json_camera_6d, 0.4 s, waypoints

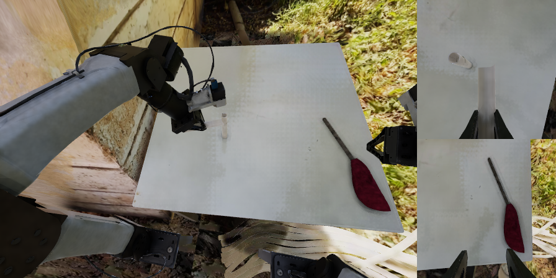R 375 19 363, 14 6 99, 98 10 -15, 47. L -19 -39 474, 54 36 76, 18 83 -53, 18. Camera 568, -8 -49 -87
{"right": {"position": [0.375, 0.019, 0.363], "rotation": [0.104, -0.994, 0.045, 0.985, 0.097, -0.146], "gripper": 0.047}, "left": {"position": [-0.019, -0.039, 0.474], "rotation": [0.818, -0.425, -0.387, 0.184, 0.831, -0.525], "gripper": 0.018}}

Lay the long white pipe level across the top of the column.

{"right": {"position": [0.375, 0.019, 0.363], "rotation": [0.104, -0.993, 0.046, 0.985, 0.097, -0.145], "gripper": 0.048}, "left": {"position": [0.032, -0.066, 0.483], "rotation": [0.812, -0.404, -0.421, 0.169, 0.853, -0.493], "gripper": 0.012}}
